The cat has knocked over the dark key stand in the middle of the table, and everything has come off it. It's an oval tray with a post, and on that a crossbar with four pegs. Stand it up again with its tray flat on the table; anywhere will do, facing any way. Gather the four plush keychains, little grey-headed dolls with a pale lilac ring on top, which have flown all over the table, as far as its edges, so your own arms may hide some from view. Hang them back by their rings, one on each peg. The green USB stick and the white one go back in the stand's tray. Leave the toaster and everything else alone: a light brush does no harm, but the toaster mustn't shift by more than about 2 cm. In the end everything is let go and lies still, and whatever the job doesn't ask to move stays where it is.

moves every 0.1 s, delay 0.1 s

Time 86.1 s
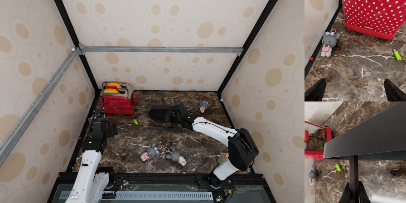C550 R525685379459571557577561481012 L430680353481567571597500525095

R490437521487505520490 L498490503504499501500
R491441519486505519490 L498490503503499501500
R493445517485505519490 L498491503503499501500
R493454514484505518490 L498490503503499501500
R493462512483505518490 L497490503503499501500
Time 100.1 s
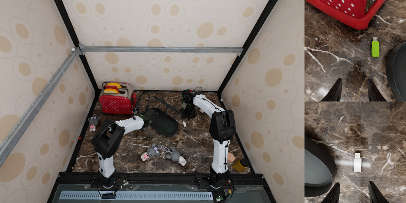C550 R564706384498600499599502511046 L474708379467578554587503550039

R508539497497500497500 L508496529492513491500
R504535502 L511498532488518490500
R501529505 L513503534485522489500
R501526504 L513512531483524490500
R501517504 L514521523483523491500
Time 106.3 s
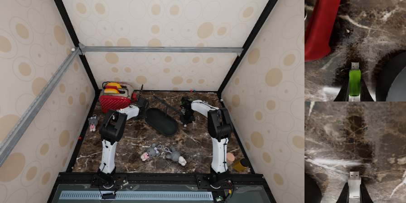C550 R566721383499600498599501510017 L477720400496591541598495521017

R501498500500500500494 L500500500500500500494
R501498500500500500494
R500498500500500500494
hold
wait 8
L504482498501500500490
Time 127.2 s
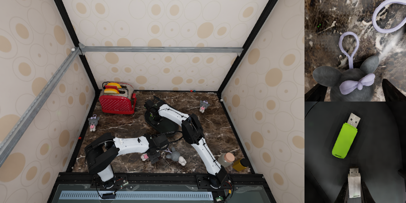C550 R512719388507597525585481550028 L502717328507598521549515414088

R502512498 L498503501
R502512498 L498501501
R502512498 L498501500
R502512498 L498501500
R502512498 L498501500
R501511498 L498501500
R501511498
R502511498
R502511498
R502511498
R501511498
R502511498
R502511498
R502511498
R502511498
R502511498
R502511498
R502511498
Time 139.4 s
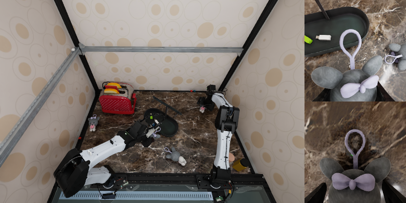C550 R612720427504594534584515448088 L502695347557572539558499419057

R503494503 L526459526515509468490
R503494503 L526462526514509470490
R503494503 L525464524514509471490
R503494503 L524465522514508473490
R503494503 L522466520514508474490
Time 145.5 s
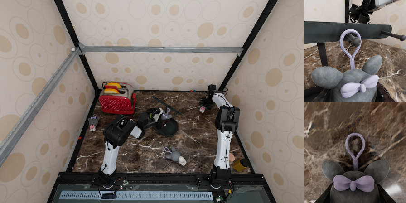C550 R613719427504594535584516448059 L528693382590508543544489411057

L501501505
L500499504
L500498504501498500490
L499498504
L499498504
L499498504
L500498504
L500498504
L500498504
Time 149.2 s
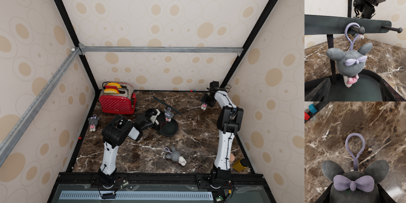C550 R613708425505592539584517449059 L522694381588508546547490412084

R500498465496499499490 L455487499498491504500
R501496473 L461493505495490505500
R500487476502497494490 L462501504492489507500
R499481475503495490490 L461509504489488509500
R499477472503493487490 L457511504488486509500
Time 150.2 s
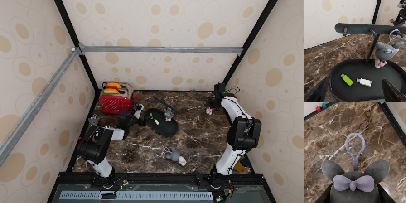C550 R609686402515587547589509456059 L491687386569524568571491430088

R488492482502496487490 L466507499489490506500
R483489475503496486490 L459500502490488506500
R487490483503496489490 L469496502493491505500
R487487486504497489490 L470496501493491505500
R485489485504498488490 L467499499492491506500
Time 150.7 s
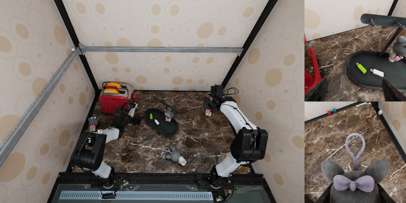C550 R602677395521581555592502462059 L479688388558535574580490441088

R480491480504498487490 L458500498490488506500
R483495485503498490490 L467498498493491505500
R484493486505499490490 L468498497492491505500
R482493486506500490490 L466500495490491505500
R477493482506500489490 L458499496489489506500
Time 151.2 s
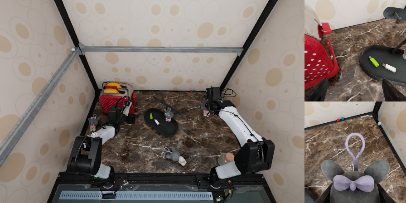C550 R594668388526573563594496467059 L467688389546545576588490453088

R481495488505500491490 L468497495492492504500
R483494489506502492490 L469499493491492504500
R481496488507503491490 L467501491490492504500
R474495484508502491490 L459500492489489505500
R480498489506502492490 L469497493492492504500
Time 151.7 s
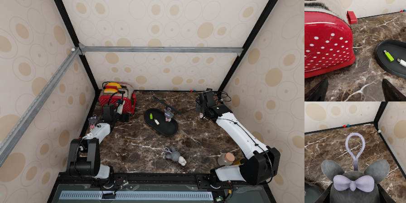C550 R582661382527564571595491471059 L453689390533556576593491465088

R482497490507503493490 L470499491490492504500
R480498490508504492490 L467502490488492504500
R471496487510503492490 L458503491487490504500
R478499491508503493490 L468505491489492503500
R480499492509504494490 L469512488487492502500
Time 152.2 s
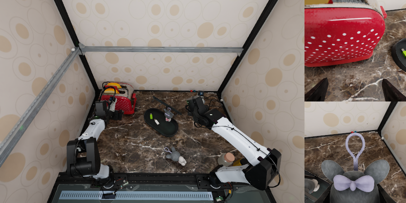C550 R569656376526555579596490475059 L438687390520564574597494478088

R478499492510505494490 L468515485484492502500
R469499489511504493490 L459513486483490503500
R475503493508504494490 L469508488487493502500
R476505496509505494490 L471508486487493501500
R472505497510505494490 L469509483486493501500
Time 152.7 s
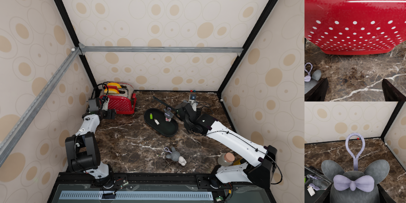C550 R557653371526545585597491476059 L425690389510574566599496489088

R463502495512504494490 L461509483484491501500
R469502497510503495490 L470507485487493501500
R471502499511504497490 L472509482486493500500
R469502499513505497490 L471511480485493500500
R460503498514504497490 L463512479484491500500
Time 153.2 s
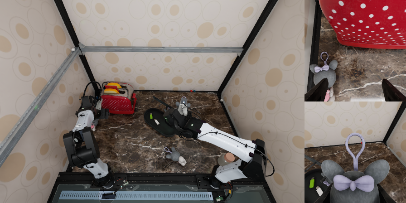C550 R545653369526536590597491475059 L412692387502583556600498500088

R466506498511503497490 L472509481487493499500
R468508499511504498490 L476511479487494499500
R467508500512504499490 L477512478486494498500
R459511500514504499490 L471514477485493498500
R467512498511503498490 L478511479487494498500
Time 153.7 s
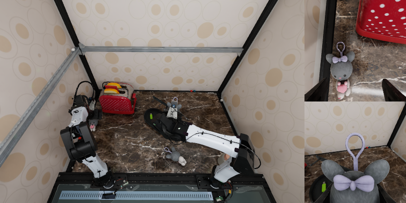C550 R531654368525525594597496475059 L399696384495589545600500509088

R468515500511503498490 L483515478487495497500
R467515501512504500490 L487519477487495497500
R472515502510504499490 L489517480489495497500
R469522501508503498490 L494511483491496497500
R469523503508503498490 L500503487494498498500
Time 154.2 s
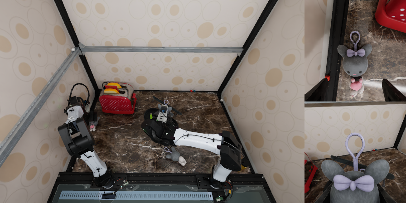C550 R518658368524516596597502475059 L391702380493594534599502516088

R467529506507503498490 L503498491497499498500
R465536507505503496490 L504498492498499498500
R466540508503503496490 L505498493499499497500
R476531505502503496490 L505497493499499497500
R483534506502502496490 L505498493499499497500
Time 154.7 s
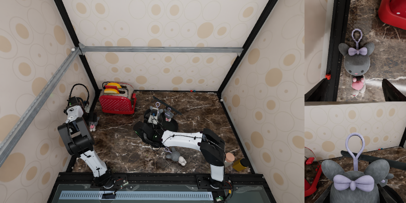C550 R506667372524511596597504475059 L390702380493594533599502516088

R487540509502502496490 L505498493499499497500
R488543511501502495490 L505497493499499497500
R495547511500502493490 L505497493499499497500
R503544512499502493490 L505497493499499497500
R510539513500502495490 L505497493499499497500
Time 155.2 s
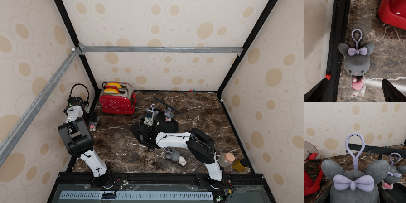C550 R501675375524509597597506476059 L390702380493594533599502516088

R511539513499502495490 L505498493499499497500
R508539510498501494490 L505498493499499497500
R506536508498500493490 L505497494
R507532507498500493490 L504497494
R508531506497500493490 L504497495
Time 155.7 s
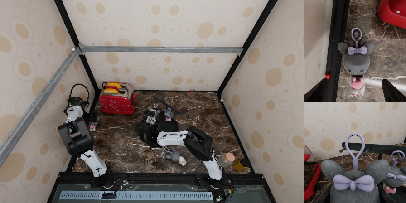C550 R504679380525508596596508474059 L390702379493594532599502516088

R508530507497500493490 L504497495
R507530506497500493490 L504497495
R507531506497500493490 L504497495
R506530504497500493490 L504497495
R505531502496500492490 L504497495
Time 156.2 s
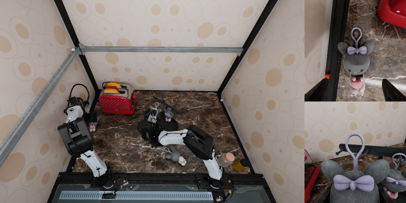C550 R507680383526508596596509474059 L390702379494595532599501516088

R504531500496500492490 L503497496
R503531499496500492490 L502497496
R503531499496500492490 L501499497
R503530499496500492490 L501500498
R503530499496500492490 L501500498
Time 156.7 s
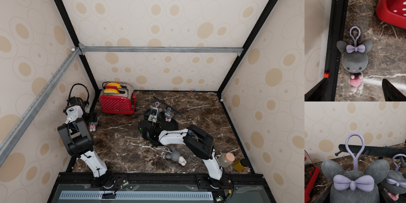C550 R507680384525508596596509474059 L391701378495595532599500517088

R503530499496500492490 L501500498
R503530499496500492490
R504530498496500492490
R504530498496500492490
R504530498496501492490
R503529499497501492490
R503528499497501492490
R503528499497501492490 L500502499
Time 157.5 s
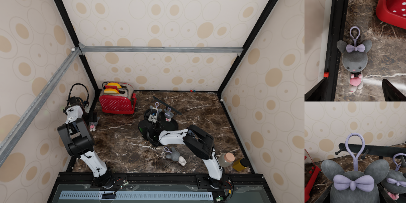C550 R507680384525508597596509475059 L391701378495595532599500517088

R504529499497501492490 L500502499
R500500500500500500490 L500500500
hold
hold
R500502500
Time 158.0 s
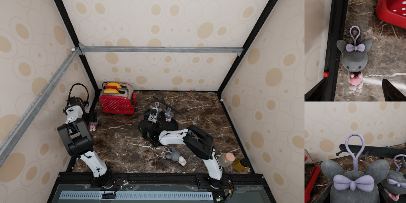C550 R507680384524508597596509475059 L391701378495595532599500517088

R500502500
R500503500
R501503500
R501503500
R503511499498501497490 L499507503500503503500
R505520499497501494490 L498515505499506506500
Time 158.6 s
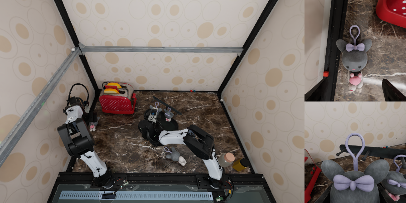C550 R507679384524508597596509475059 L391701378495595532599499517088

R507525499496501493490 L498520506499508509500
R508530499496501493490 L498523506497510510500
R509534501496501493490 L499524507497511511500
R509538502496501493490 L498523509497512512500
R507534501497500494490 L497529508497510511500
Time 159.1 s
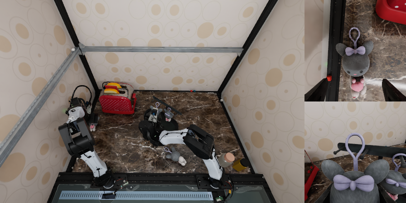C550 R508681384525508596596507474059 L391704380490594533599507509088

R505532500497500494490 L496533508497508509500
R503531499497500494490 L495535508497505507500
R502529499497500493490 L494533509498504505500
R502529499497500493490 L495529508498503504500
R503529499496500493490 L496526507498502503500
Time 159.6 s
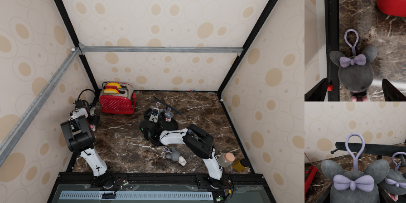C550 R509682385525508596596509474059 L390712382487594533599513503088

R503530499496500493490 L498524505498501503500
R503530498496500493490 L499523504498501502500
R503529498496500493490 L500520503498501502500
R503529498496500492490 L501518501498501502500
R503529498496500492490 L501516500497502502500
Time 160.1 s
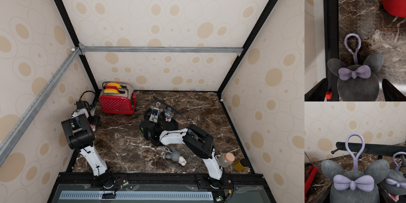C550 R509682385525508597596509475059 L389716384486593534599514503088

R504530498496501492490 L502512499497501501500
R504529498496501493490 L502509499
R504529498496501493490 L502506499498501500500
R504529498496501492490 L501506499
R503529499497501493490 L501506499
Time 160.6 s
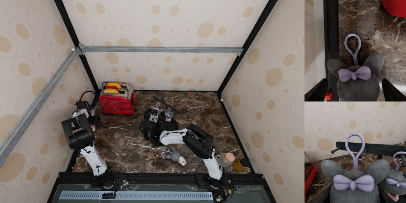C550 R509682385525508597596508475059 L389716384486593534599514503088

R503529499497501493490 L501506500
R503529498497500493490 L502506500
R504528498496500493490 L502506500
R504528498496501493490 L502506500
R504528498496501493490 L502506500
